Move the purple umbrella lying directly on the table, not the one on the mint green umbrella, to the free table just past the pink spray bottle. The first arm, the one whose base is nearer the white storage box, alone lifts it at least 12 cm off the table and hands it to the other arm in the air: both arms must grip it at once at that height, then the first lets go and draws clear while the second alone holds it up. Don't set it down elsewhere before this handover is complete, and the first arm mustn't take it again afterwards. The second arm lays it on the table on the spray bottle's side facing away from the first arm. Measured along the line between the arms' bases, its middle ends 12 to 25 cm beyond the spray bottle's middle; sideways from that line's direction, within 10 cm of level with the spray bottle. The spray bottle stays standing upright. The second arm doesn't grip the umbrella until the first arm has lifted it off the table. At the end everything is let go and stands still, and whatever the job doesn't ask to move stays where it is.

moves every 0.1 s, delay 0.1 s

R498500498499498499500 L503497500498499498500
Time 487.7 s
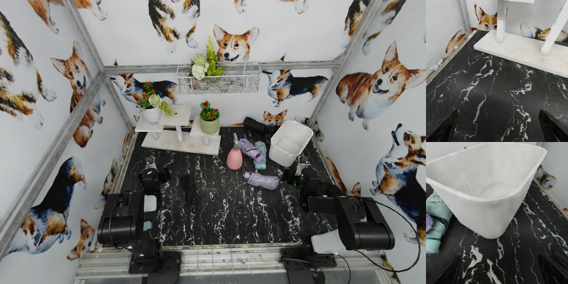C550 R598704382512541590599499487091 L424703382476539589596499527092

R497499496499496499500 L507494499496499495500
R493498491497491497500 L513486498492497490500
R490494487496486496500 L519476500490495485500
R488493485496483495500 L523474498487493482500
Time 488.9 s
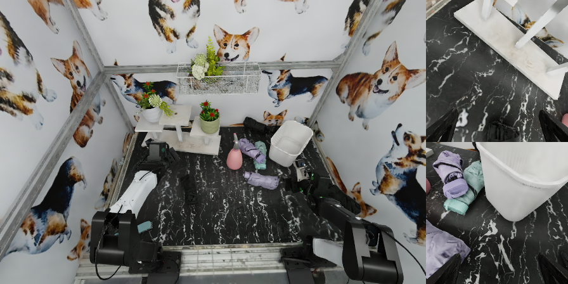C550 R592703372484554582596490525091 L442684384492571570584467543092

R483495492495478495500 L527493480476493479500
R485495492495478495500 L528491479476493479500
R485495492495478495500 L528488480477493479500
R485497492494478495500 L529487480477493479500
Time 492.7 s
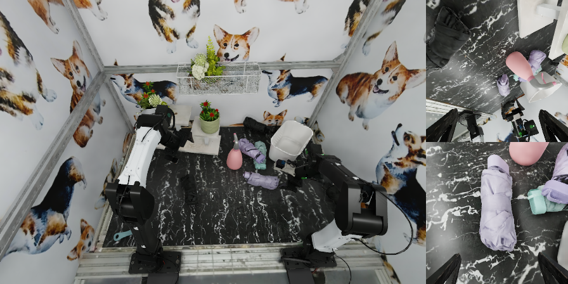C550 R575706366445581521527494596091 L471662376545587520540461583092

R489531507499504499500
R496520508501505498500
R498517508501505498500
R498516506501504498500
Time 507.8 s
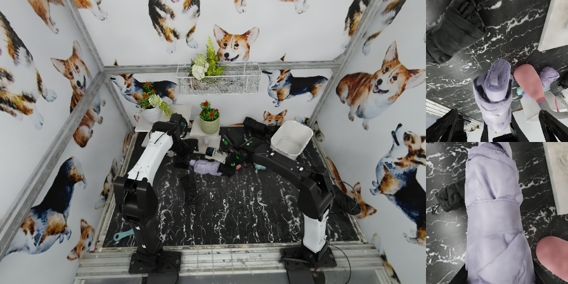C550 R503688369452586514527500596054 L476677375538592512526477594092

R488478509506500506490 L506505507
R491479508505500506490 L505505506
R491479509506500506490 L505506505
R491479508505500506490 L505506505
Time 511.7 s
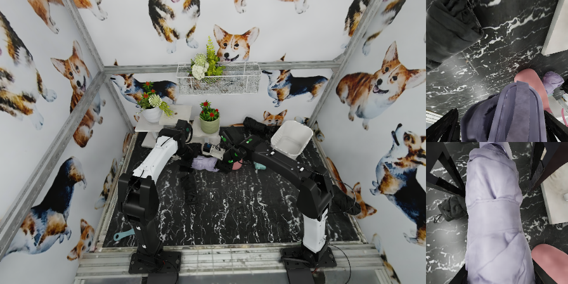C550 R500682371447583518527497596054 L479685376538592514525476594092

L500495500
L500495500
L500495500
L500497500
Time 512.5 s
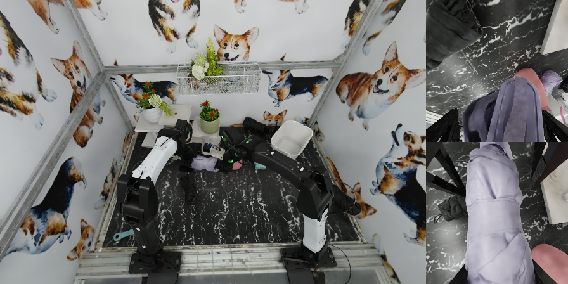C550 R500682371447583518527497596054 L479684376538591515525475594082

L500500500500500500460
L500500500500500500460
L500500500499500500460
L500500500499500500460
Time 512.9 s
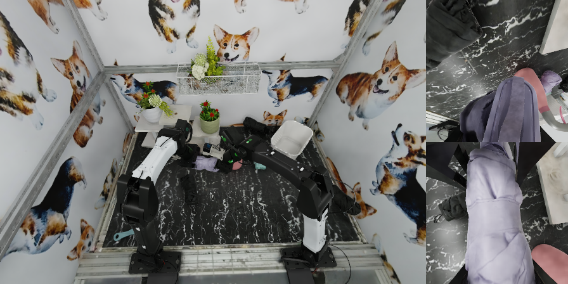C550 R500682371447583517527497596054 L479684376538591515524474593050

L500500500500500500460
hold
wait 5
R501501500500501499538
R501501500500501499538
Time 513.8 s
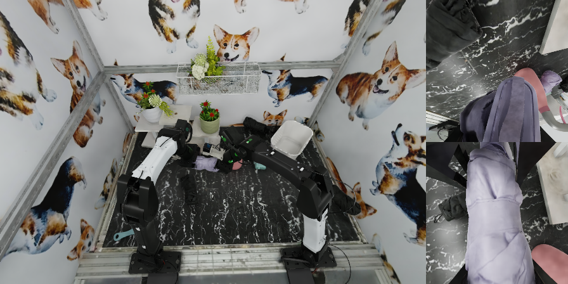C550 R500682371447583517527497596058 L479684377538591515524474593050

R501501501500501499532
R501503500
R502505500
R502506500
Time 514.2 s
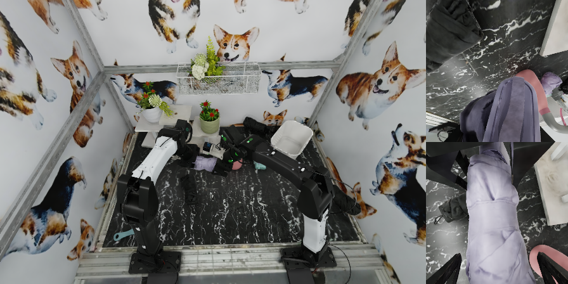C550 R499681372446582519527496596090 L479684376536592515524475594050

R502506499
R504498496
R507491492
R509478485
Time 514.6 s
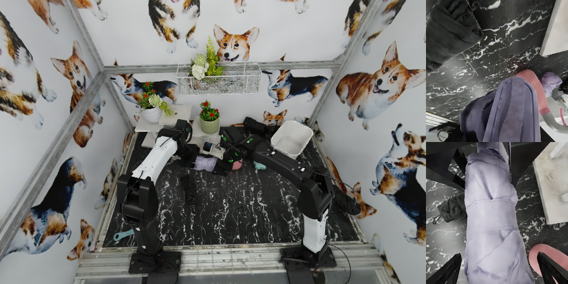C550 R500681372447583519528496596090 L479684376536592515524475594050

R509465479
R507465480
R507464478
R510468476
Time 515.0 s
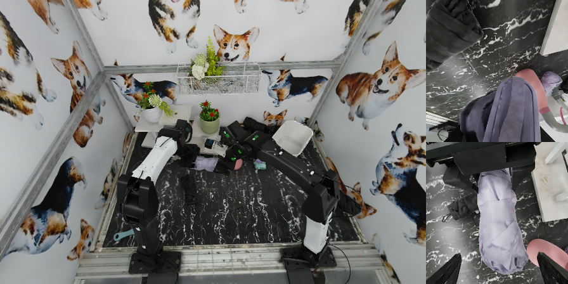C550 R502671368446582520528495596090 L479684376537592515524475594050

R510477479497499497500
R515479483497499497500
R519481488497499497500
R521487494497499497500
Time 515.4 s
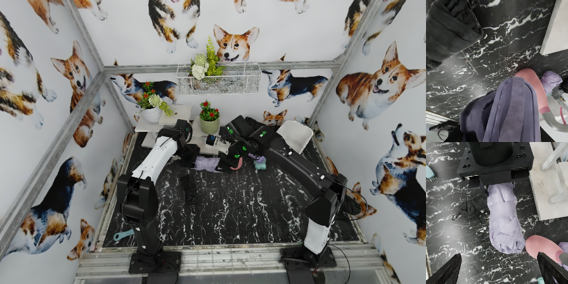C550 R504661364446581520528494596090 L479684376537592515524475594050

R520492497497499498500
R518497499497498498500
R514500499497497498500
R510499498498496499500 L497501505
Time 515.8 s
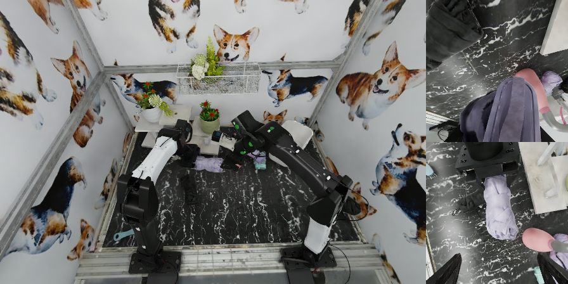C550 R510657365448583521530495595090 L479684376537592515524475594050

R508500498498496500500 L494502511
R507502498498496500500 L491510521499500500490
R507501498498496500500 L487517531
R507500496498496500500 L484526536498500501490
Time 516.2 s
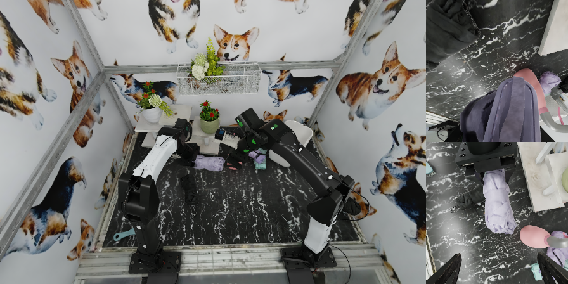C550 R512656366448583520529495595090 L479685379538591515524475594050

R507499495498496500500 L484529535
R506497494498497501500 L486528535499501501490
R505496492498497501500 L486527535
R504496492498497501500 L485528534
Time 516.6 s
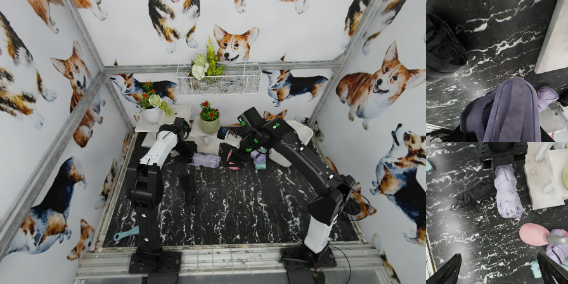C550 R514656366448583520529496596090 L474695390536592511523479595050

R502497492498497501500 L483531532501501501490
R501499494498497501500 L484532527
R500500495499497501500 L485532525
R500500495499497500500 L487529520
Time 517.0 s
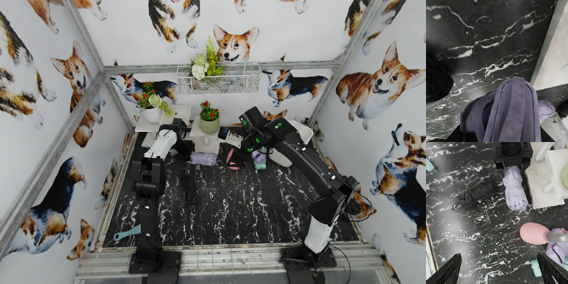C550 R515656366448583519529496596090 L470704397536593511523480595050

R500500495499497500500 L489526517
R500500496499497500500 L491522515
R500500497 L493520512
L494520509
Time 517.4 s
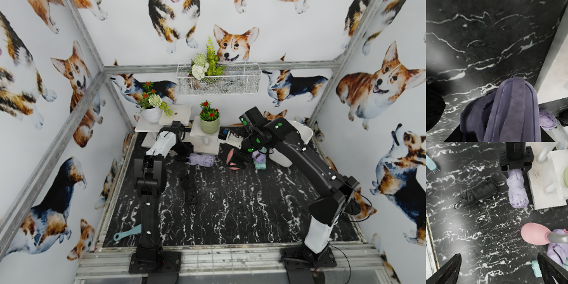C550 R515656365447583517527497596090 L467712401536593512524479595050

L494520506
L494521504
L494521502
L494521501
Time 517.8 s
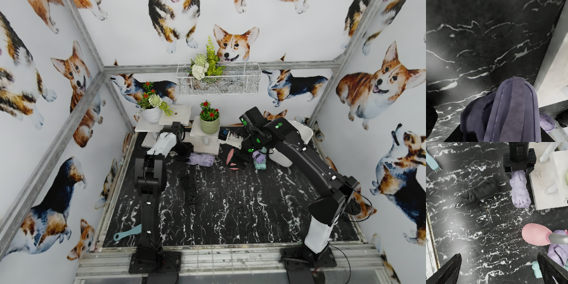C550 R515656364447583517526497597090 L467714403536592513524477594050

L494521500
L494520499
L495520499
L495518499
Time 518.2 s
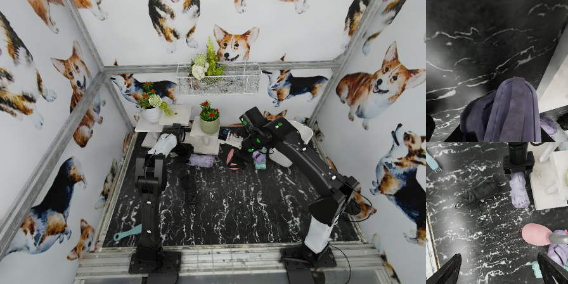C550 R515656364447583517526497597090 L467717403536592513524477594050

L495515500
L495513500
L495512499
L495512499
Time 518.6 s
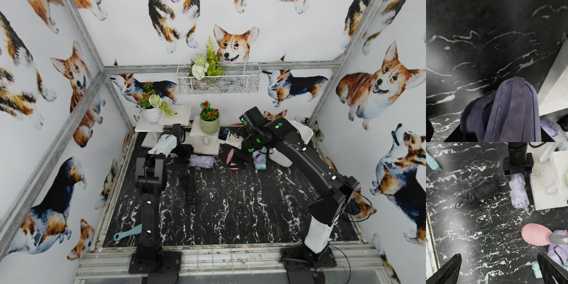C550 R515656364447583517526497597090 L467718403536592513524477594050

L495512499
L495511498
L497507498
L499503499
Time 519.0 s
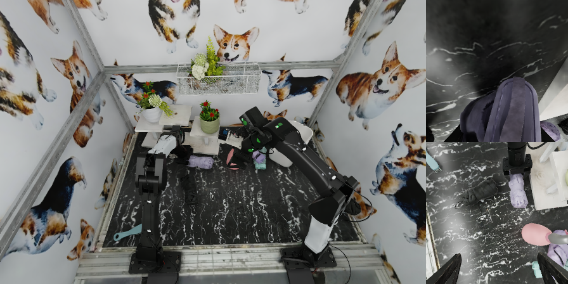C550 R515656364447583517526497597090 L466720403536592512524478595050

hold
hold
L500501499499500500540
L500500499499500500540
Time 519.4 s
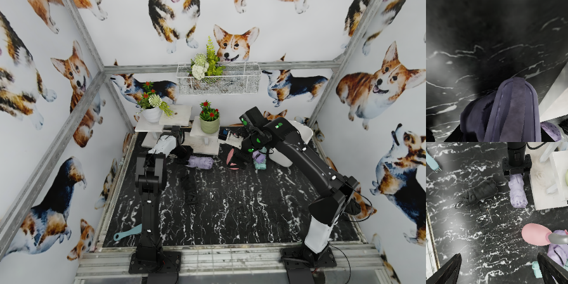C550 R515656364447583517526497597090 L466721403536592512524478594053

L500500500500500500536
L498501500500500501505
L498501500
L498501500
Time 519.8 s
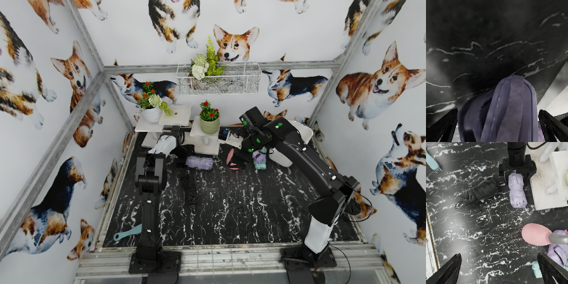C550 R515656364447583517526497597090 L466720403537592512524477594091

L498501500
L498501500
L495492500
L493484499
L489468497
L487454495
L486443493
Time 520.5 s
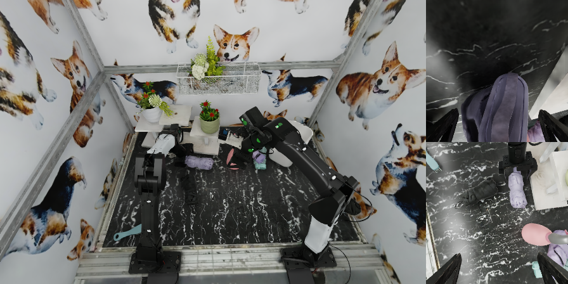C550 R515656364447583517526497597090 L464718404537592512524478595091

L486435491
L488440489
L491448487
L495465486
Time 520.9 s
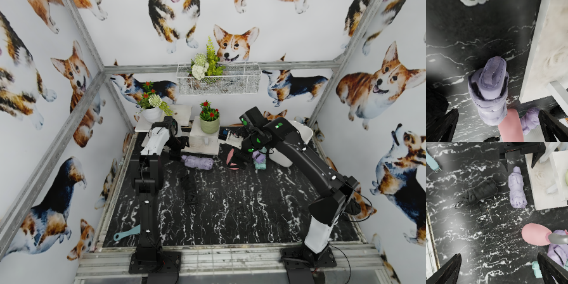C550 R515656364447583517526497597090 L459703404537592513524477594091

L499477488
L500483491
L501483494
L501482496
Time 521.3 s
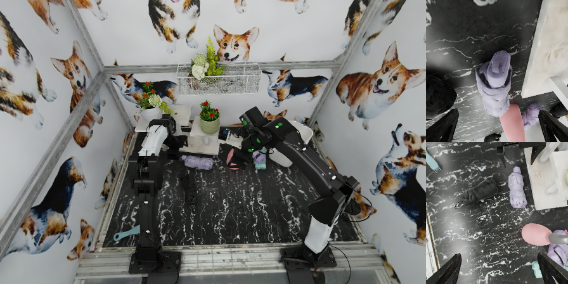C550 R515656364447583517526497597090 L459701402537593510524480595091

L501482497
L501483498
L501486499
L501492500
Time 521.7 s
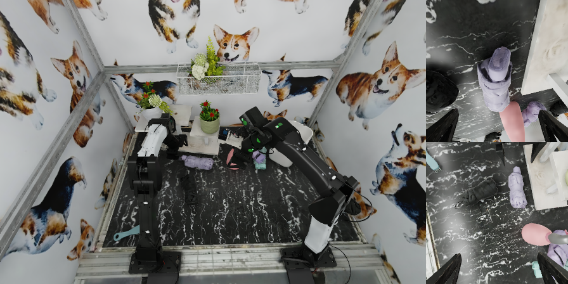C550 R515656364447583517526497597090 L459698402537592511524479595091

hold
L500503500
L500504500
L500504500
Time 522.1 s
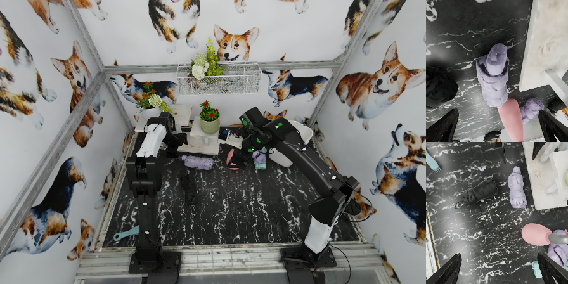C550 R515656364447583517526497597090 L459696401537592513524477594091

L500504500
L501504500
L501504500
L500504500
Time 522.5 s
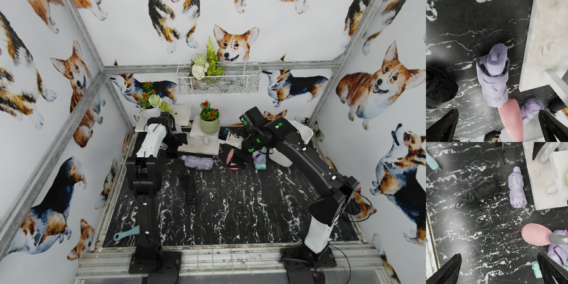C550 R515656364447583517526497597090 L459696401537592513524477594091

L500504500
L501504500
L501504500
L500503500
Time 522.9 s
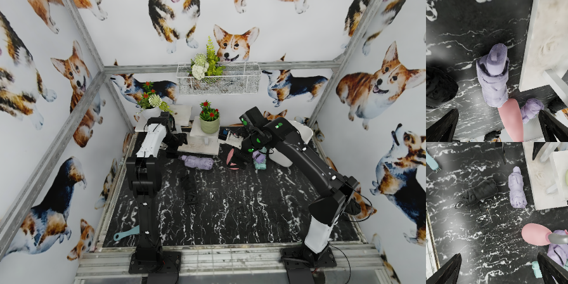C550 R515656364447583517526497597090 L459696401537592513524477594091

L500503500
L500503500
L500503500
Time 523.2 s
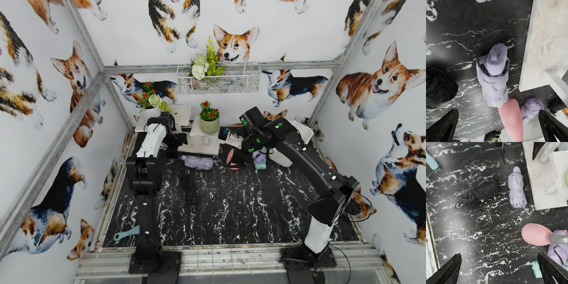C550 R515656364447583517526497597090 L459696401537592513524477594091

L500503500
L500503500
L500503500
L500503500
L500503500
done
